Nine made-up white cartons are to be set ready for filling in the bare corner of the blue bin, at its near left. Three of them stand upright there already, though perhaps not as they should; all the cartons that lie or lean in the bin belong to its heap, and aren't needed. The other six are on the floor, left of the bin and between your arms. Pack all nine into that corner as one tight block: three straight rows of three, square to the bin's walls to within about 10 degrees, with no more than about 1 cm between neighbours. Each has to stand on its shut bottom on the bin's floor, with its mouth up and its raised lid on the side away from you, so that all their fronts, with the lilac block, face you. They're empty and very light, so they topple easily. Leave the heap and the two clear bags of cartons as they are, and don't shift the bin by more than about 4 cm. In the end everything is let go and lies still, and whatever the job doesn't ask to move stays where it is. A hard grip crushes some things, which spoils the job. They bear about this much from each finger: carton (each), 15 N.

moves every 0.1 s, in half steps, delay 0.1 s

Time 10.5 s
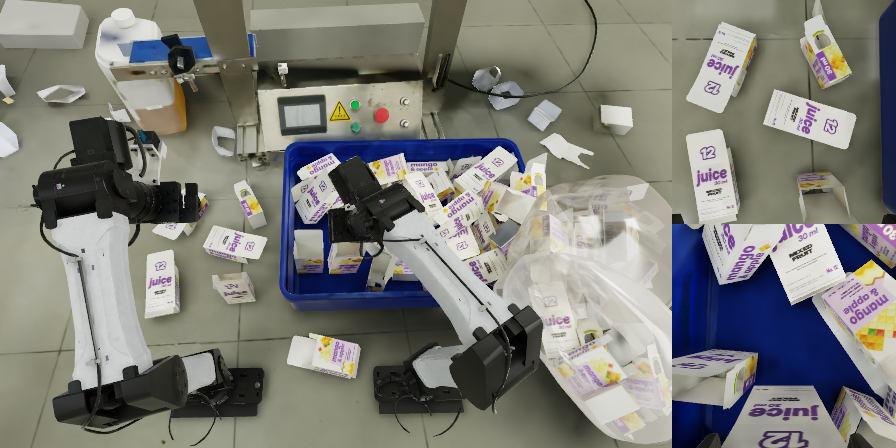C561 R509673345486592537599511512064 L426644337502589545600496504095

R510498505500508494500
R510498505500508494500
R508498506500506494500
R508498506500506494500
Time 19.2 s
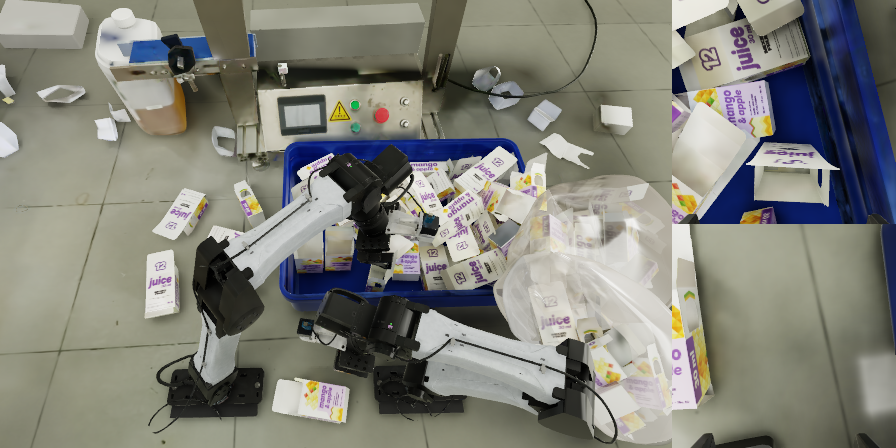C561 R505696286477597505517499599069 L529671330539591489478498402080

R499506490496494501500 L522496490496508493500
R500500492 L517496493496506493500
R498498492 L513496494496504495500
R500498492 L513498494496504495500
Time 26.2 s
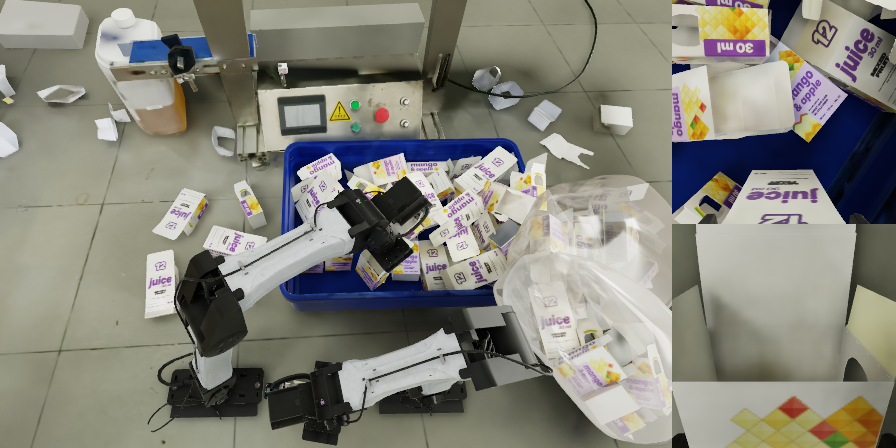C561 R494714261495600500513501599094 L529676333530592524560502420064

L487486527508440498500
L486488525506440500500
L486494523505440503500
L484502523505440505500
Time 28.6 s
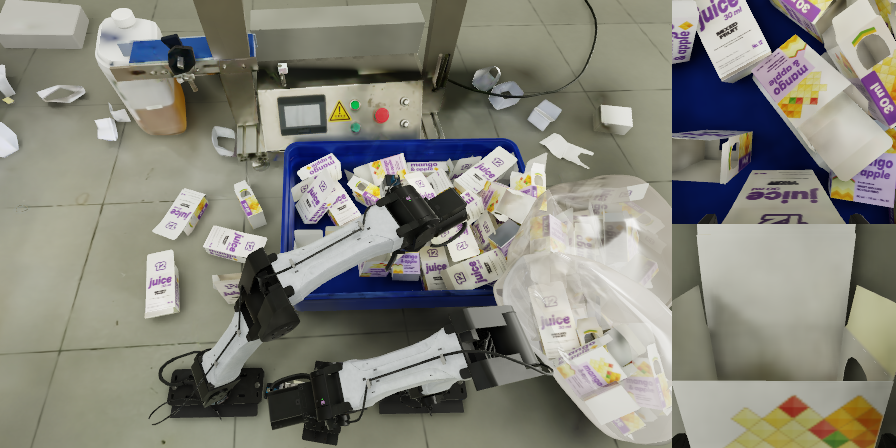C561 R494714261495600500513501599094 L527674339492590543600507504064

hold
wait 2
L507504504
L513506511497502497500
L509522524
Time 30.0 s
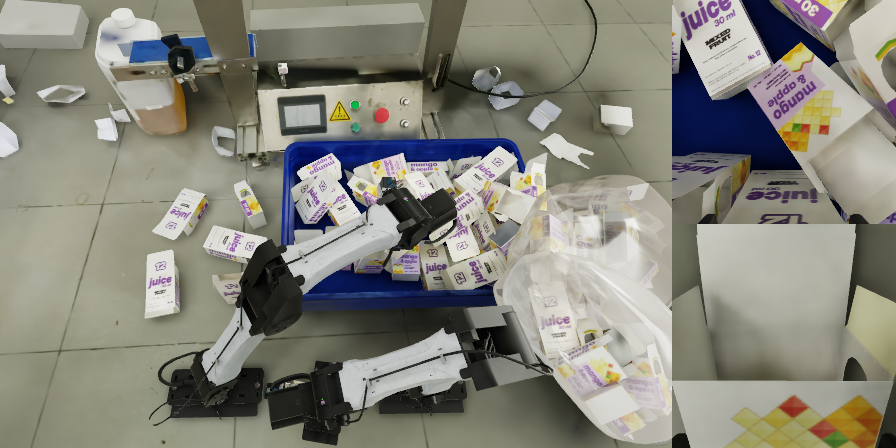C561 R494714261495600500513501599094 L526684345489589543599510504064

L494494516500502492500
L494496514500502492500
L494496508498500492500
L492498502498500494500
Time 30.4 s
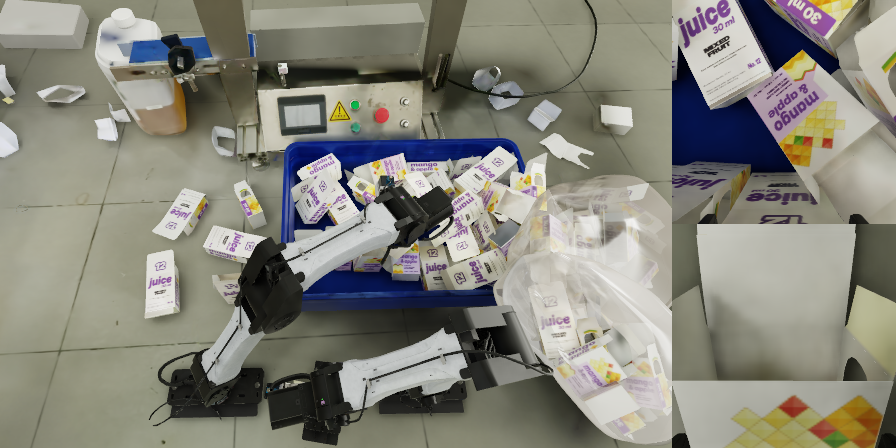C561 R494714261495600500513501599094 L525685347489589544599510504064

L492498500496500495500
L494498500496500495500
L494498500496500495500
L494498502496500495500
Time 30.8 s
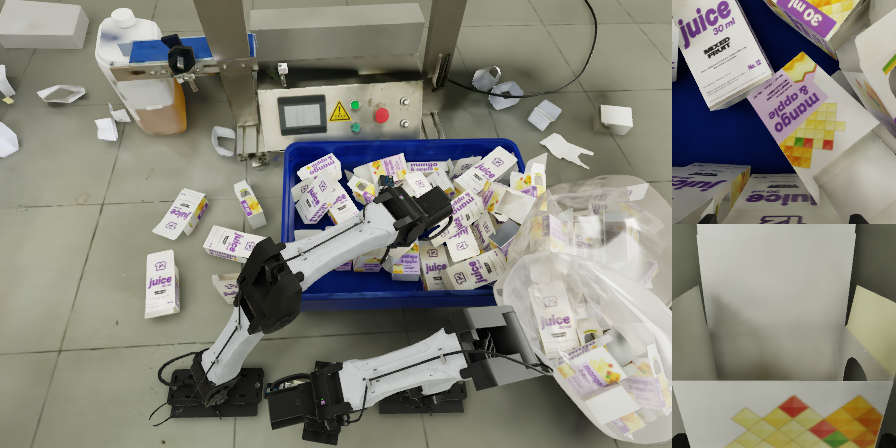C561 R494714261495600500513501599094 L525685347489589544599510504064

L494498502496500495500
L494498500496500495500
L494498500496500495500
L496498499
hold
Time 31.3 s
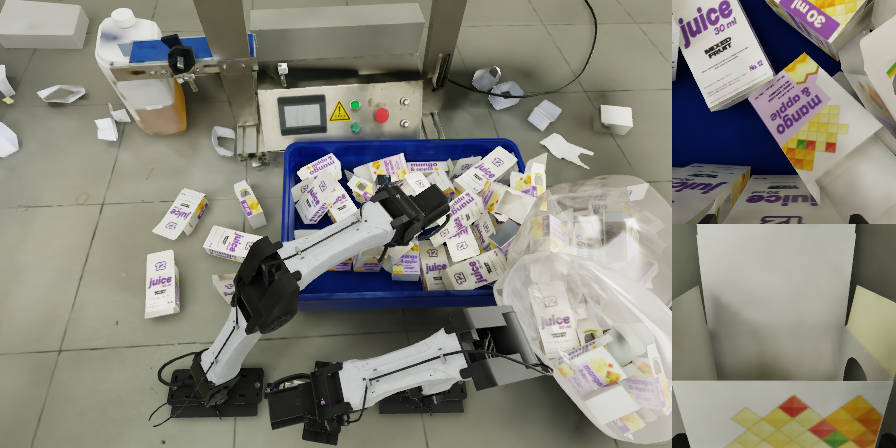C561 R494714261495600500513501599094 L525685348491590543600508505064

L499498496
L501496496
L501498496
L501498496
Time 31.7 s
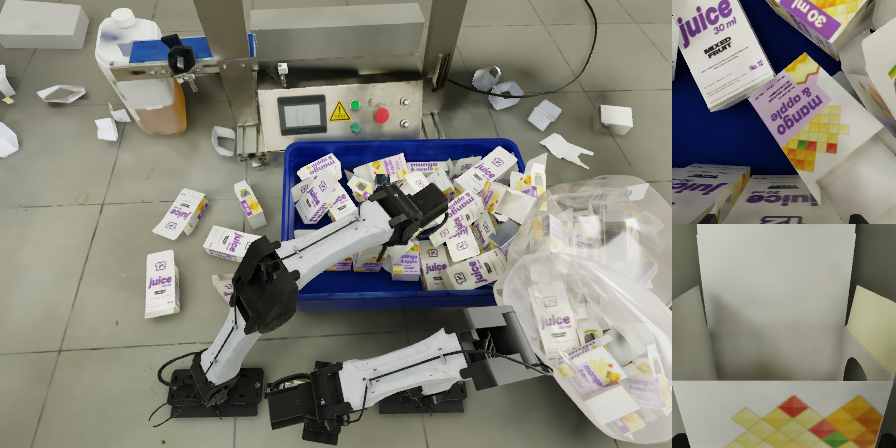C561 R494714261495600500513501599094 L524685348491590543600507505064

L501498496
L501498498
L499498498
L499498498
R500500500500500500471 L499498498500502500506
R500500500500500500471 L499498498500502500506
R500500500500500500485 L500496500500500500505
L501494502
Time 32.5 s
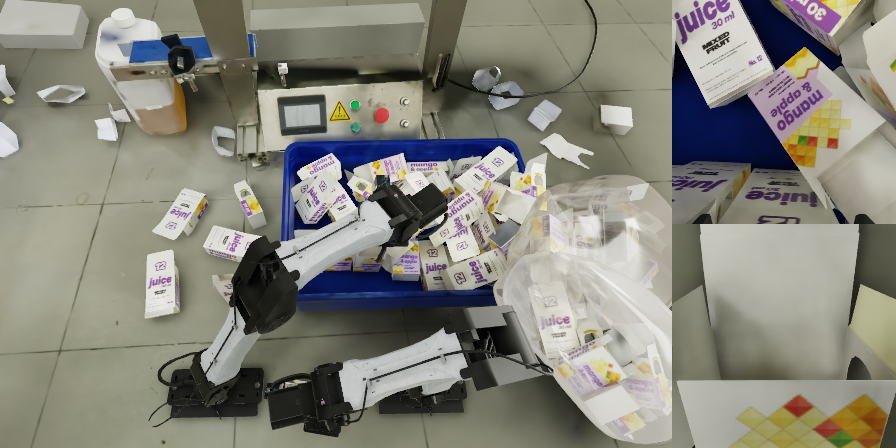C561 R494714262495600500513501599067 L524686347492591542600508504069

L501494504
L504494505
L499488502502500501500
L494482500
L487468498499500504500
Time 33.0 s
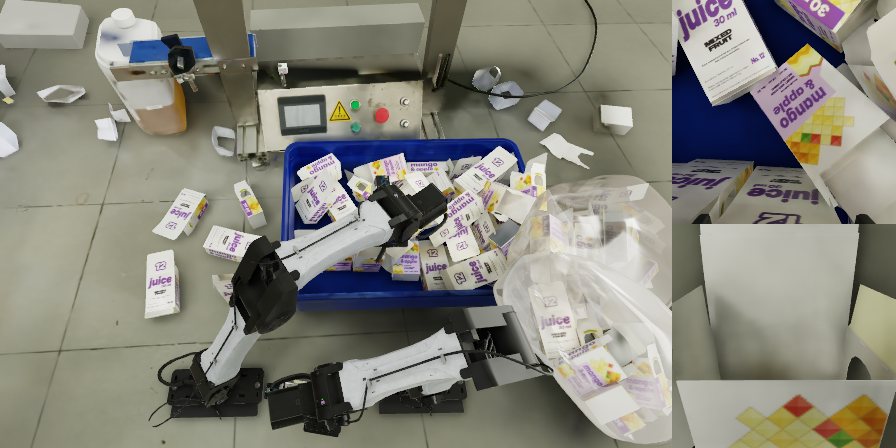C561 R494714262495600500513501599067 L524686347491591541600508504069

L482458495500500506500
R507492502501500496500 L484438496
R513484502502500493500 L486432496497500505500
R514464504502500493500 L489434497496498499500
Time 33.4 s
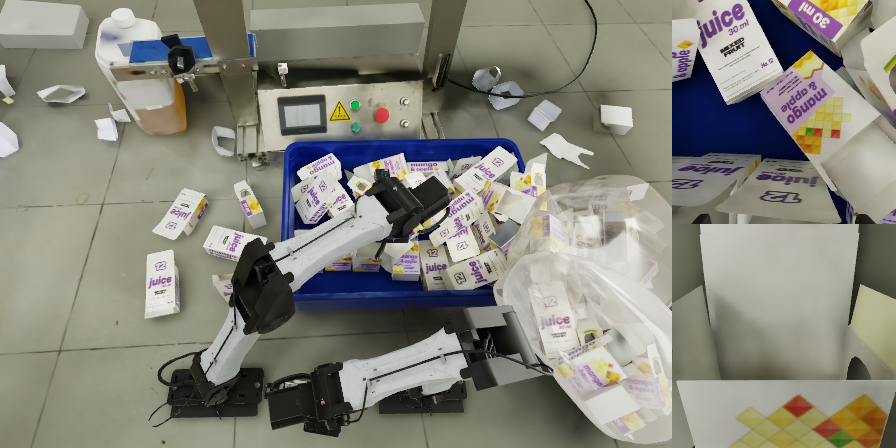C561 R494714262495600500513501599067 L523677346492591542600507504069

R512446505504500493500 L489452499492496494500
R515428516508500498500 L482486497484494494500
R523422531513502501500 L481496499481492491500
R535422548520502503500 L482494503481490485500
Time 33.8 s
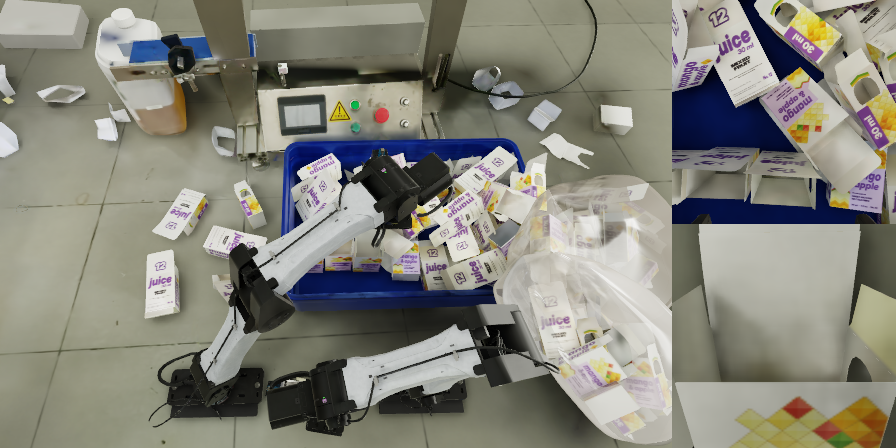C561 R496707262497600501513499599067 L522664346499591542600499505069

R536422560522502504500 L484488502481490478500
R528438554521502502500 L487490499484490480500
R525440559522502504500 L485478498487490477500
R524440562524502506500 L484472494487490475500
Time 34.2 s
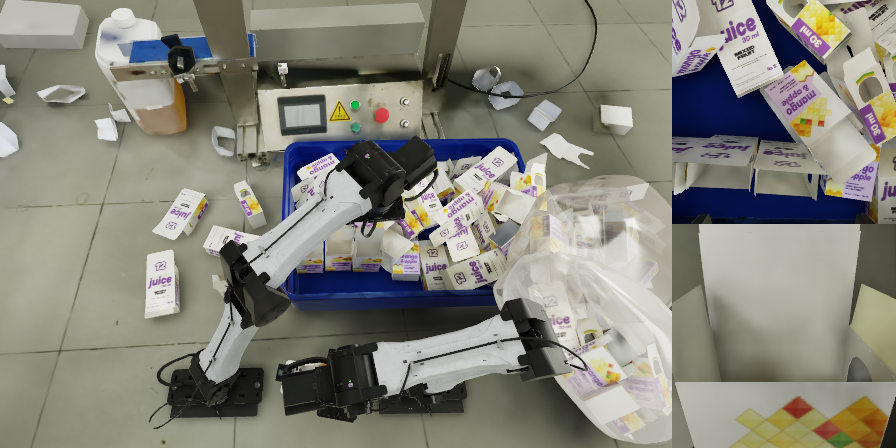C561 R501697269493599509516492598067 L519662347505594535599492509069

R520440563523502508500 L484478496487490477500
R517434566526502509500 L480482497485490475500
R518434570526502511500 L480488497483488476500
R515436568526502509500 L485490498485490475500
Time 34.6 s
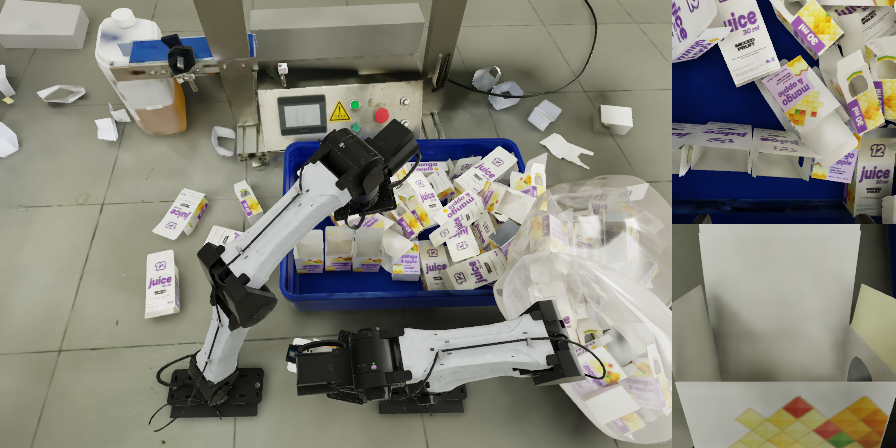C561 R505689278490598519520484597067 L515656346514594530597481514069

R516434570529502513500 L485486500486488473500
R515432573530502512500 L485484500485488471500
R513438567529502513500 L490484501488490472500
R512434571531504514500 L488484503487490470500
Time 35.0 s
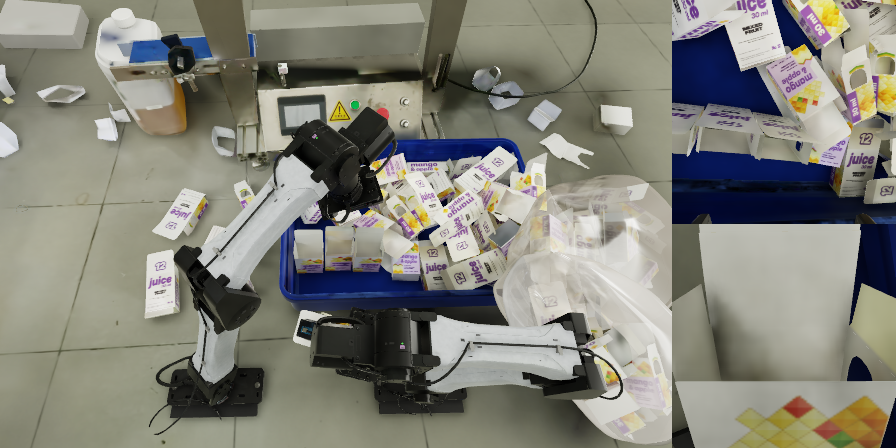C561 R508680289484594530525474593067 L510653345523594524593472522069

R513432573534506515500 L488484501487490468500
R508436566531506514500 L490488503488490472500
R505434569534506517500 L488484503487488470500
R502430574537508521500 L488484501487488468500
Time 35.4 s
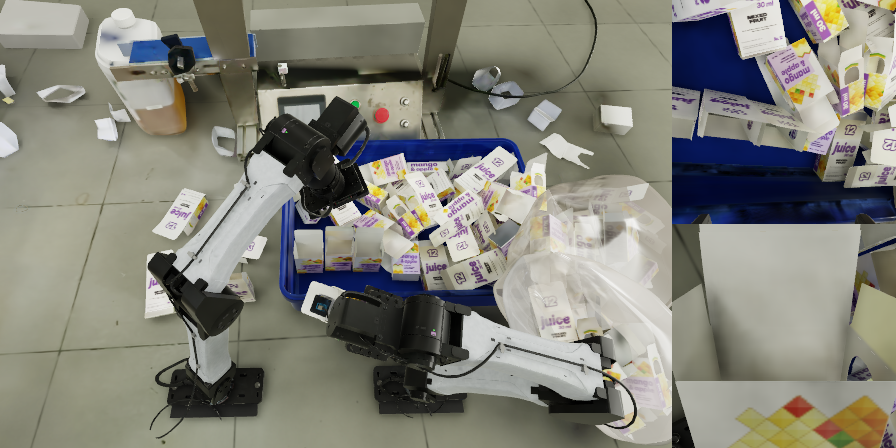C561 R512672298480588542532465588067 L505650344532592520588463529069

R498438567533506520500 L490490503488490472500
R495434570537508521500 L487488504489490470500
R495432576542510523500 L486486502489490468500
R499440585544514525500 L480488502487488468500
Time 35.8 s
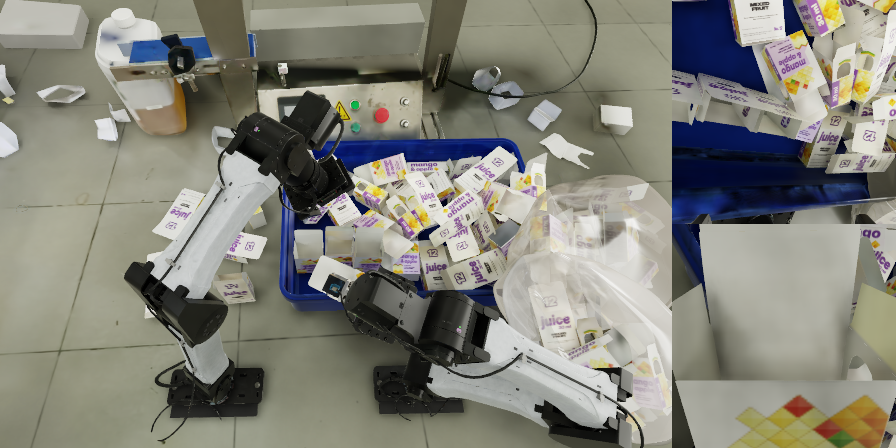C561 R515666307477580555541456580067 L500647343542589517581455536069

R502450587546516524500 L478484504489486468500
R501470583543516521500 L484486502489488470500
R494476574541512520500 L490490503490490472500
R490474559534508515500 L500494506493494477500
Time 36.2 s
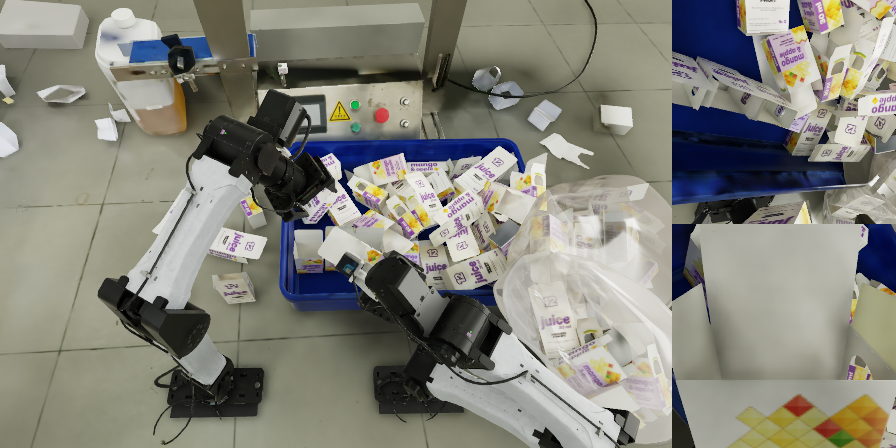C561 R519664318478567570552447567067 L493645342551584516572448545069

R486472552529506515500 L502498508495496483500
R484472546527506515500 L503500510496496487500
R487478543523508514500 L501500510497496488500
R490478538520506513500 L501500510497496488500
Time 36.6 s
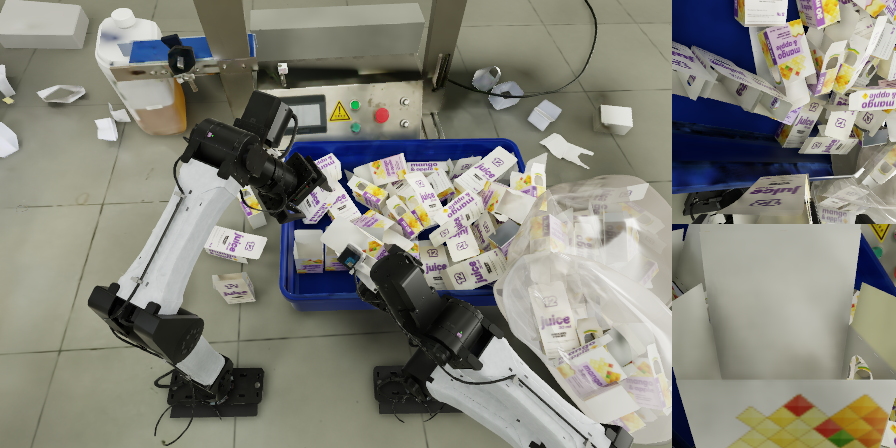C561 R519665324479560577557443560067 L492644342556582515568445549069

R488474537520506513500 L503500512499498490500
R485474534518504512500 L508500512500498492500
R482474532517504510500 L508502512500498494500
R482476532515504510500 L508502512500498494500
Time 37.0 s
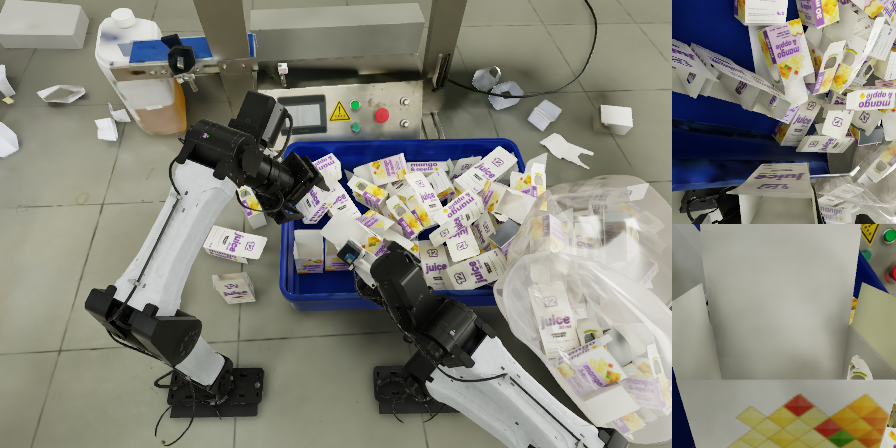C561 R519666327479556580559442556067 L491644341557581515566444550069

R485480529513504509500 L508502512500498494500
R488482524510504507500 L507502510
R491478519510502505500 L504500507
R490478517510502505500 L504502505
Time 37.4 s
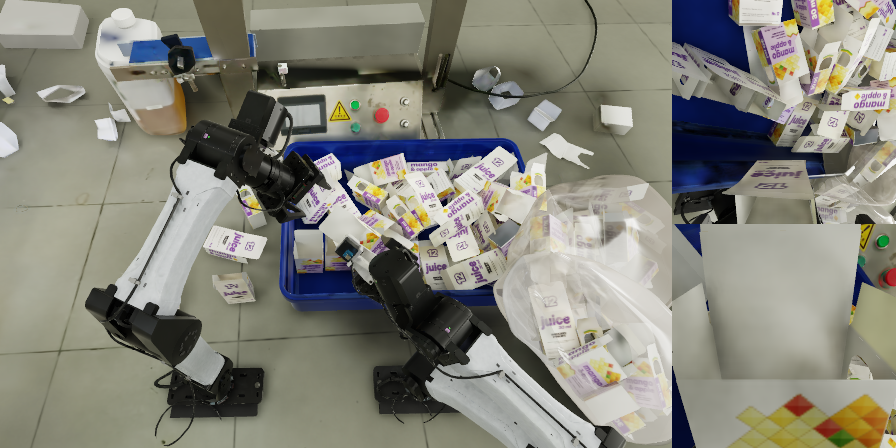C561 R518665329479554581560442554067 L492644342559580516565443550069

R492480517510502505500
R492480517510502505500
R494484514507502504500
R496488509505502503500
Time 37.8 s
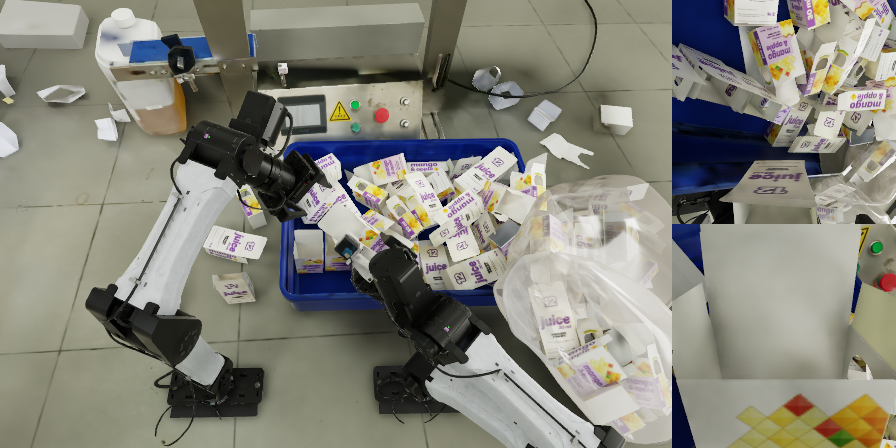C561 R517664330479552583561441553067 L492644343559579516564442550069

R497492505
R501494502
hold
hold
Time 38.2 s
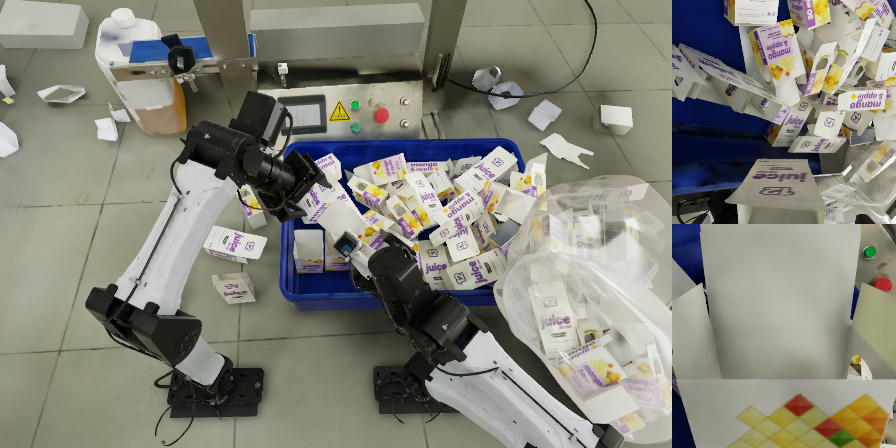C561 R517663331479551584562441551067 L492644343559579516564442550069

hold
L507504502501500498525
L514506504505498496525
L524514495505496495513
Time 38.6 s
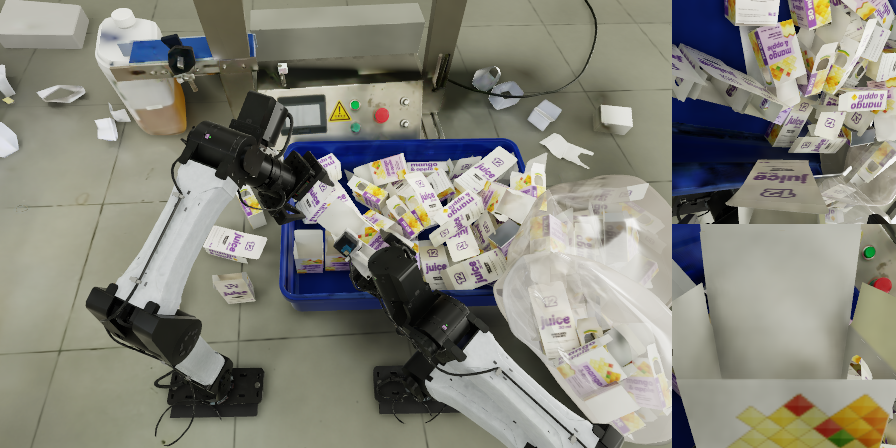C561 R517663331479551584562441551067 L492645343559579516564442551087

L529512485509498493500
L527500486509498493500
L525496493509498495500
L521498500510498497500
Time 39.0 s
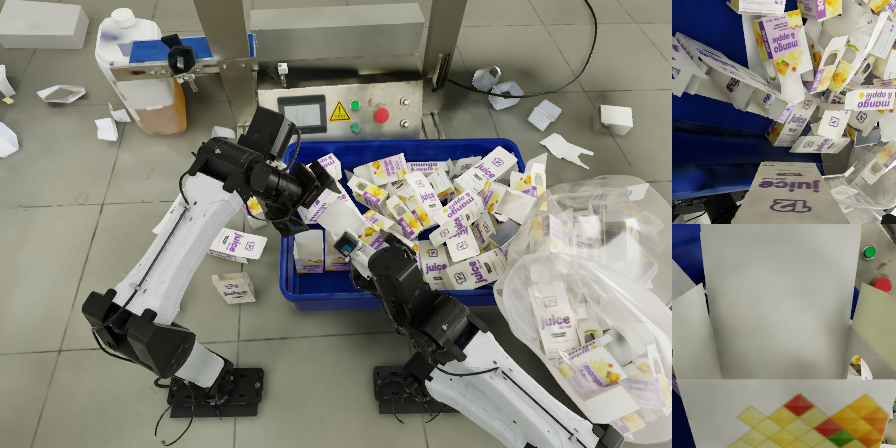C561 R517663331479551584562441551067 L495649341561578516562441552094

L518506497506500500500
L517506495506500500500
L514498498506500500500
L512498497506500500500
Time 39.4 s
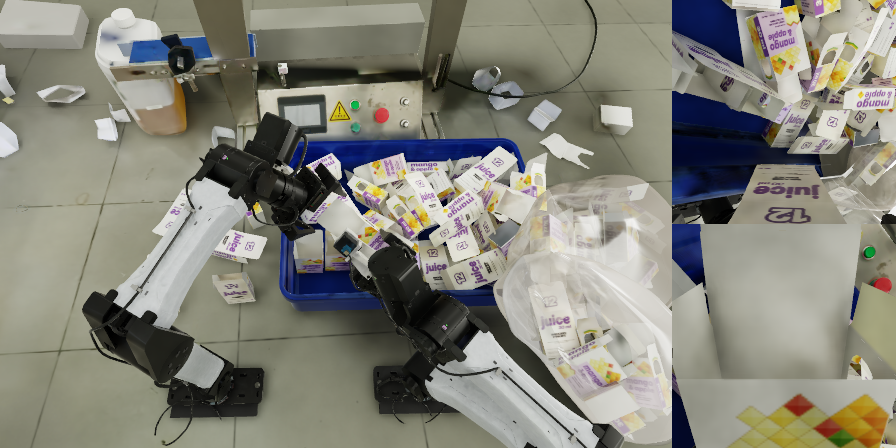C561 R517663331479551584562441551067 L498651340561578516562441552094

L513498494506500500500
L512504492
L510500493
L508494498
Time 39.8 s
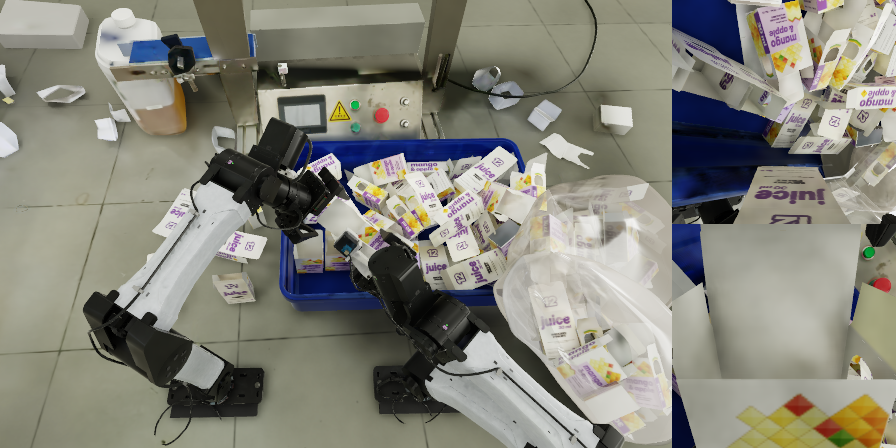C561 R517663331479551584562441551067 L499653339561578516562441552094

L504490501506500500500
L504490499506500500500
L504490499
L504490499
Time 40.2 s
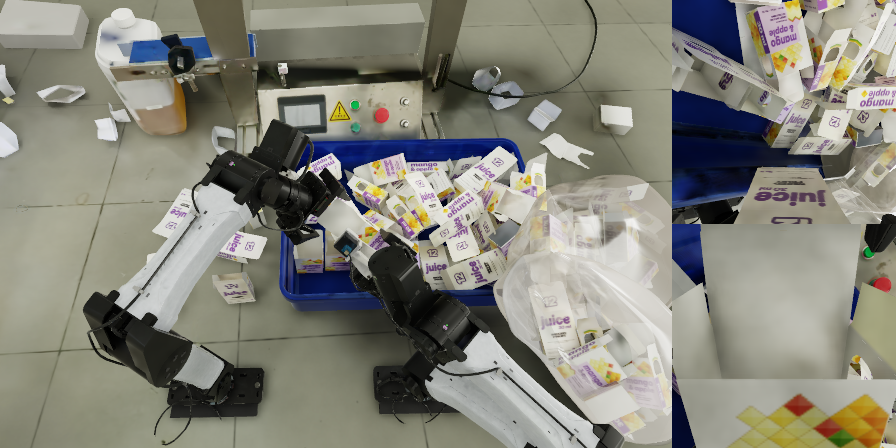C561 R517663331479551584562441551067 L499653339561578516562441552094

L504492499
L502494499
L500496500
hold
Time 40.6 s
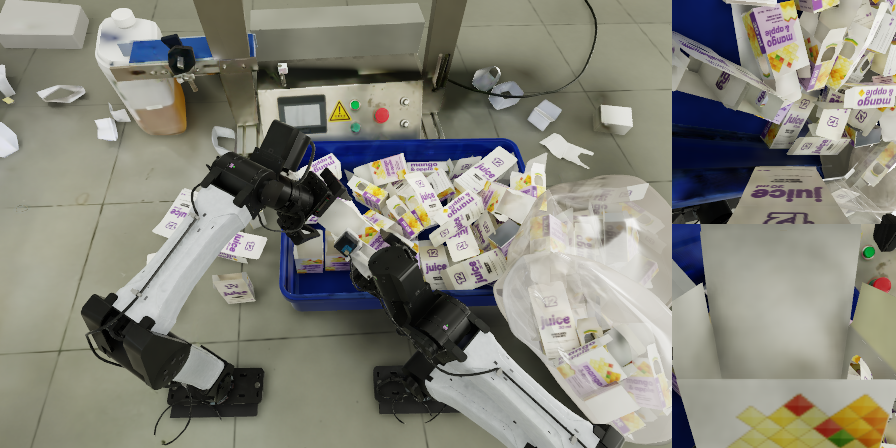C561 R517663331479551584562441551067 L500652339561577518562440550094

hold
hold
L500500500500502500468
L500500500500502500468
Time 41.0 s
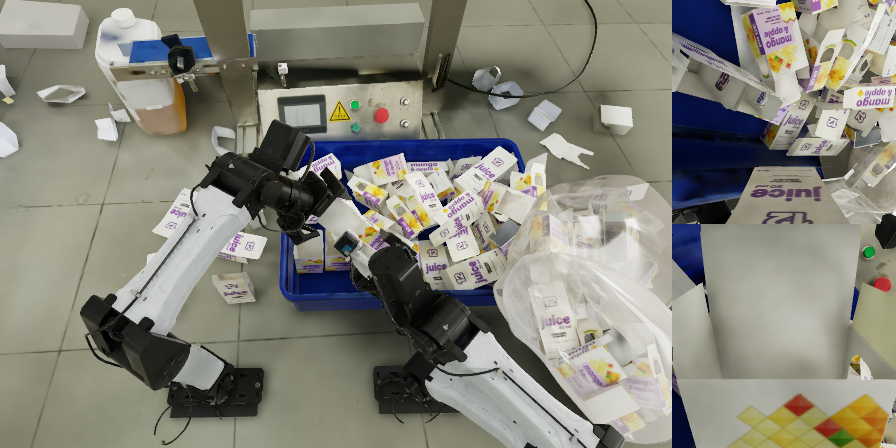C561 R517663331479551584562441551067 L500652339561577518562440550086

L500500500500500500482
hold
hold
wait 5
R500500500501500502527
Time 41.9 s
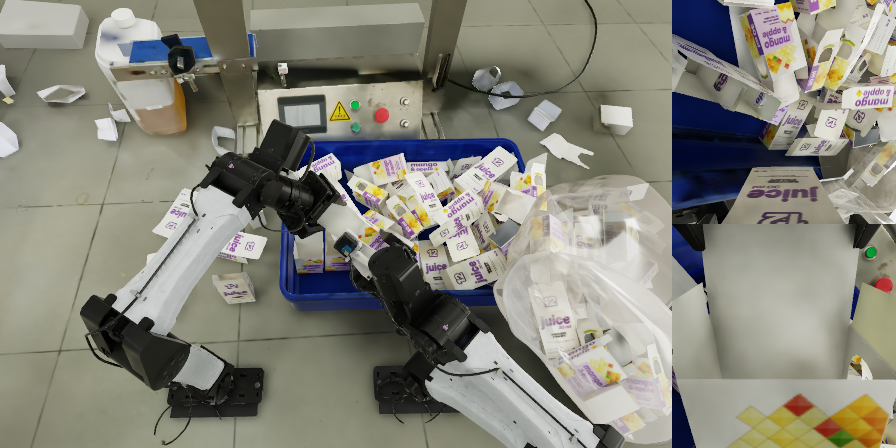C561 R517663331479551583562441552067 L500652339561577518562439550063

R500500500501500502527
R500500500501500502515
hold
hold
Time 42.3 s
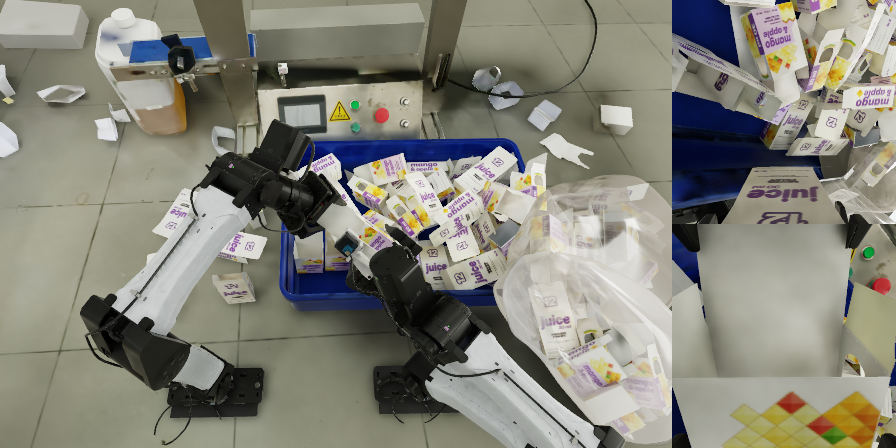C561 R517662331479550584562441551093 L500652339561577518562439550063

hold
R509504489497504497500
R523504477494508493500
R527494457494508493500
R527482442496506493500
R527470451495506497500 L493504504502502508500
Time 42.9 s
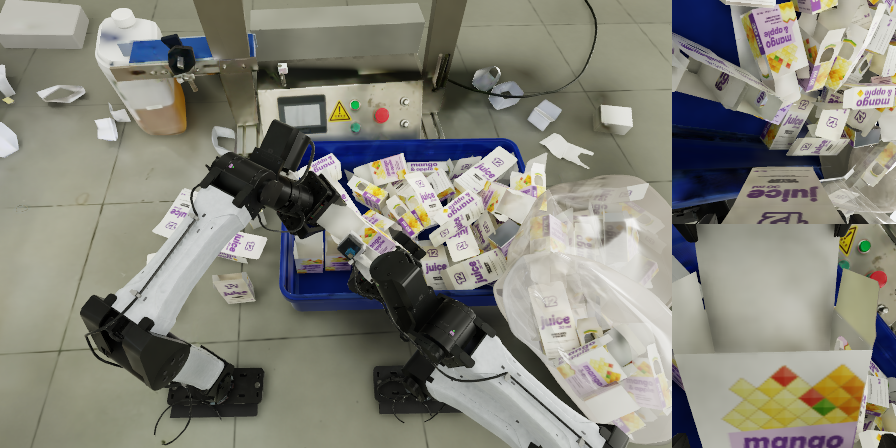C561 R519661327480551584563441551094 L500652339561577518562440550063

R534468467491512498500 L486508508506506515500
R541466492487518499500 L479508508513508523500
R538466504485520500500 L477508509516512529500
R539468520482524501500 L476512505518514534500
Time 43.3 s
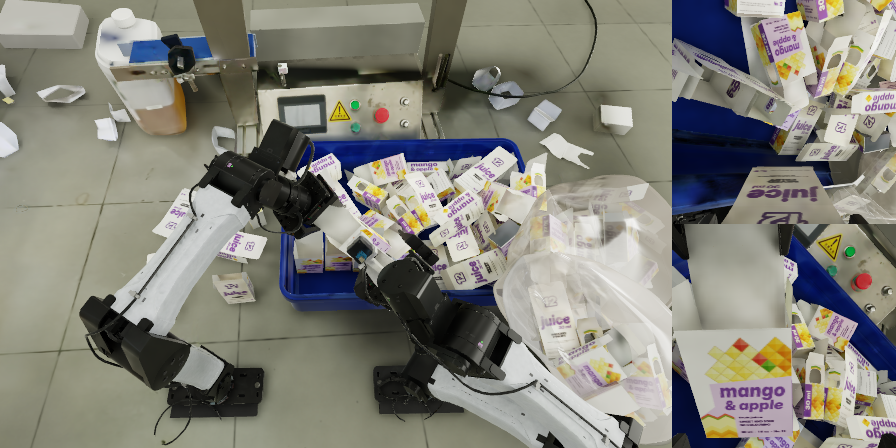C561 R522651323481550585569445548094 L497653339556580520566442548063

R532470526478522504500 L473516501517516539500
R533470536479522506500 L473518499518518541500
R532470541479520508500 L472518498518518541500
R518486528481510505500 L478516502514514534500
